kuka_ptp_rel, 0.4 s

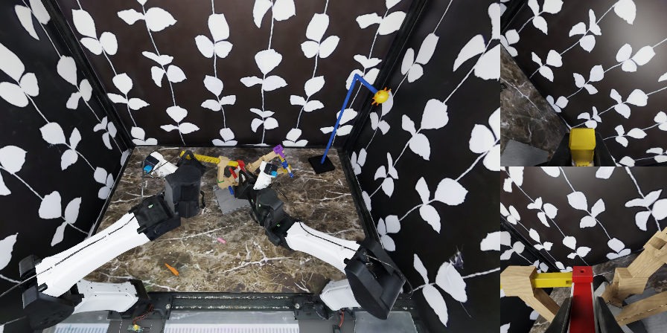R joints 45 80 45 34 23 36, 356 -36 277, 92 38 -2, 29 -75 -59, 24. L joints -53 73 74 -14 -63 -65, 324 131 397, 97 20 -11, 21 -56 80, 20. Camera -118 -48 892, 64 -1 -77, 0 -100 1

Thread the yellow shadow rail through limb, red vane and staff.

R: PTP_REL {A1 -0.27, A2 -0.18, A3 -0.39, A4 0.54, A5 -1.02, A6 -0.08}
R: GRIP(0.0)
L: PTP_REL {A1 0.84, A2 -0.46, A3 3.40, A4 -5.98, A5 0.93, A6 -1.42}
L: GRIP(0.0)
